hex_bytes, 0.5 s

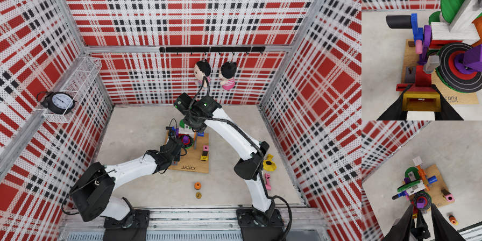R 70 603 482, 7 86 50, 83 23 -51, 36. L -44 758 432, 12 71 70, 99 -4 -13, 42. Camera 880, 0 77 64, 100 0 0

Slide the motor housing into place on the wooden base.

8008008008008008009B97E58098127F47F580FFFF
